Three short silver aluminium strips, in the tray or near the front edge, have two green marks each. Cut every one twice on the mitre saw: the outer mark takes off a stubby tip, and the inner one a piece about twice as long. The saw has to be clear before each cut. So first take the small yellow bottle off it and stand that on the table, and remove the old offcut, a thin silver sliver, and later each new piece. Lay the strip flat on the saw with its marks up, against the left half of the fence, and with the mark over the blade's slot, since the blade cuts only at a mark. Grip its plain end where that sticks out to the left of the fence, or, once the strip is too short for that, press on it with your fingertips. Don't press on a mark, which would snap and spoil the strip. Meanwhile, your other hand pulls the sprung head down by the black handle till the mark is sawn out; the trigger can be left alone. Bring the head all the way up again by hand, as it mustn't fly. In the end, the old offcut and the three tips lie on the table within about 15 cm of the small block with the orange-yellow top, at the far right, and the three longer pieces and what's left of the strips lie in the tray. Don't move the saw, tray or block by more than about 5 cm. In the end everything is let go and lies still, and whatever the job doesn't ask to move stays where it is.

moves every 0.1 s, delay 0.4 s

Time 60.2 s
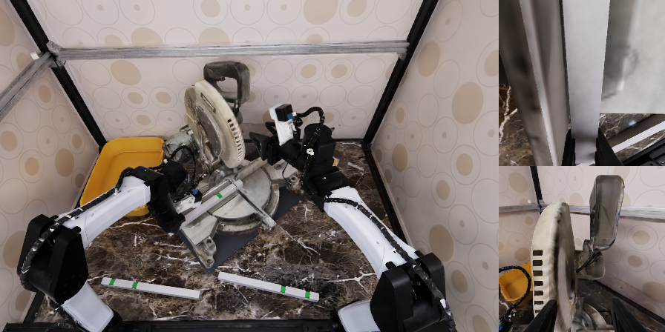C550 R504631380434508575575504566051 L443696344502600501566500425020

R498530490501501498500 L497500498
R498531491501501497500 L497500498
R498534492500501497500 L497500498
R497538494500502497500 L497500498
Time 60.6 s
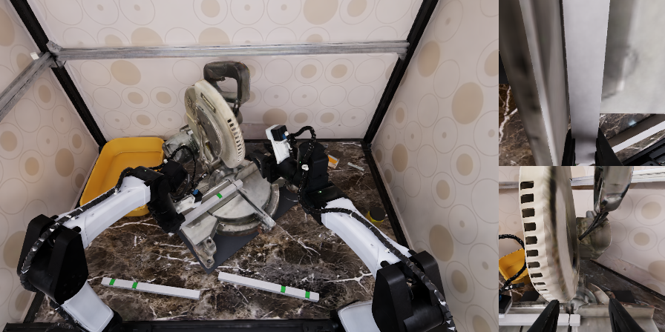C550 R504647378434517574575505566048 L443696344502600501566500425020

R497542494499502497500 L497500498
R497543494498502497500 L495500496500500500490
R497540494499501497500 L493499494
R497535495499501497500 L492499492
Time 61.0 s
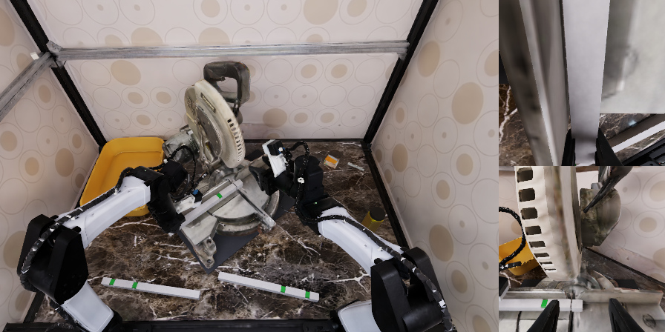C550 R503659375435521573575504566048 L443696344502600501566500425020

R498524496 L493499494500501499490
R499519496501501499500 L494498495
R499516496502501499500 L494498496
R499517496501501499500 L495498496
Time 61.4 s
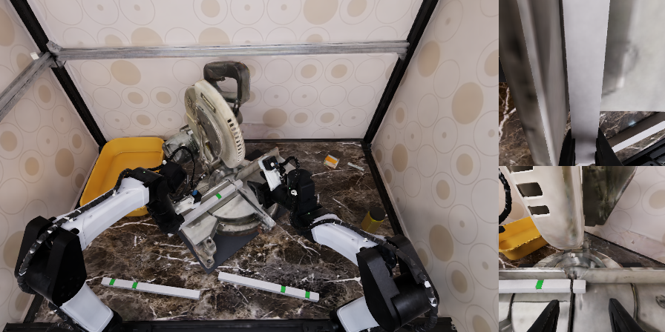C550 R502675373436529571575504566048 L443696343502600502567500425020

R499517495 L496498497
R500513495501501499500 L497498497
R500510495 L498497498
R500509496501501499500 L498497498501502498490
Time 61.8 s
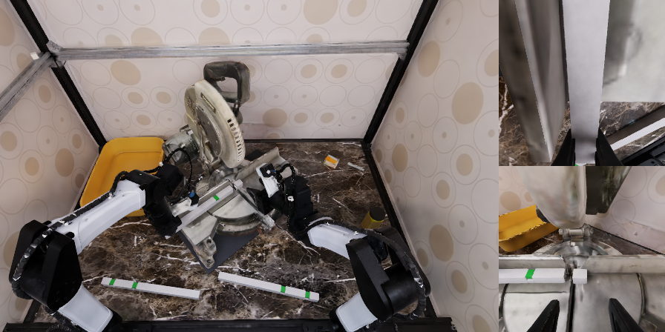C550 R501682373437531571576504565048 L441696342502600502567500425020

R500509496 L498497498
R500511495 L498497497
R500511494499501499500 L499497498
R500508495 L500497499
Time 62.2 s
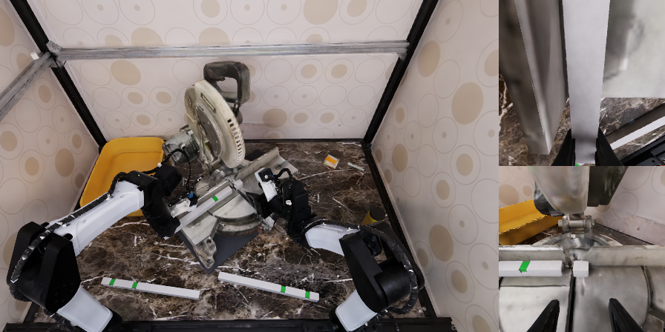C550 R501687373437533571576503565048 L440696341502600502567500425020

R500504495 L500497500
R501503496 L501497500
R501503496 L501497501
R501503496 L501497501
